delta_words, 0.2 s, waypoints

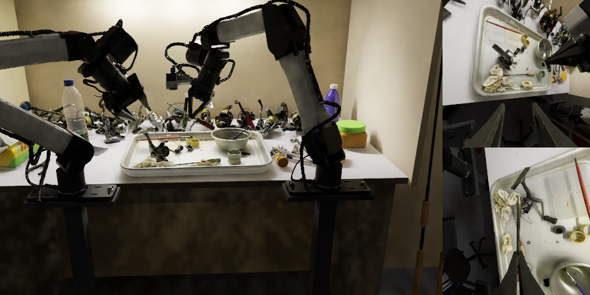R -86 326 1186, -40 87 -29, 6 34 94, 3. L -212 287 1070, 39 76 52, 84 -52 12, 44. Camera 470, 0 34 94, 100 0 0

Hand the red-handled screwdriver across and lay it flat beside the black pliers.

R left 28 up 35 away 2 tipnear 12 cw 10 tipleft 9 close 3 L right 42 up 28 away 27 tipaway 10 ccw 9 tipright 8 close 1
